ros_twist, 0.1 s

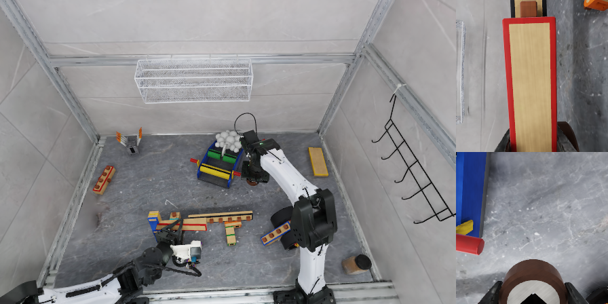R 406 -168 123, 19 -2 -98, -18 -98 -2, 51. L 231 101 122, 87 -42 -24, -30 -6 -95, 31. Camera -67 -30 912, 61 -4 -79, -5 -100 2

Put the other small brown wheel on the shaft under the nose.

right_twist: {linear: {x: -0.067, y: 0.076, z: 0.041}, angular: {x: 0.07, y: -0.03, z: 0.36}}
right_gripper: {position: 0.010}
left_twist: {linear: {x: -0.019, y: -0.021, z: 0.001}, angular: {x: 0.23, y: -0.14, z: 0.07}}
left_gripper: {position: 0.000}
